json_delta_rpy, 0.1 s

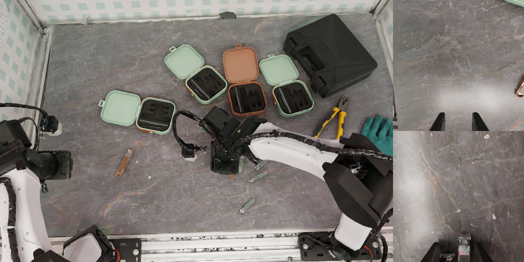R 226 1 17, 0 27 -96, 100 -5 -1, 35. L 215 394 102, 33 0 -94, -1 -100 0, 28. Camera -20 47 880, 37 1 -93, -3 -100 -2

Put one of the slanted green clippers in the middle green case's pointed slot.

{"right": {"position": {"x": -0.3, "y": -0.3, "z": -0.2}, "grip": 0.04}, "left": {"position": {"x": 0.0, "y": -0.3, "z": 0.4}}}
